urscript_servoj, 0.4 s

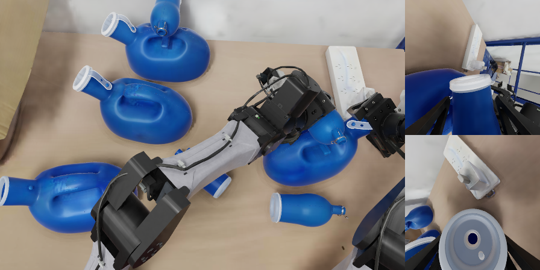R joints -34 108 86 -45 -29 15, 407 -374 119, 55 22 -81, -53 -65 -54, 79. L joints -46 120 97 -9 5 -81, 408 -250 163, 51 -66 -55, 24 -50 83, 79. Camera -16 14 853, 46 -3 -89, 2 -100 5
servoj([-0.6006, 1.8872, 1.4960, -0.7927, -0.5025, 0.2628]) # right
rq_move(36) # right
servoj([-0.8112, 2.1024, 1.6920, -0.1622, 0.0896, -1.4125]) # left
rq_move(35) # left

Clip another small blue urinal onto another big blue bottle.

servoj([-0.6591, 1.7776, 1.5644, -0.9857, -0.5167, 0.2428]) # right
rq_move(32) # right
servoj([-0.7738, 1.8491, 1.4663, -0.2038, 0.1075, -1.3979]) # left
rq_move(33) # left
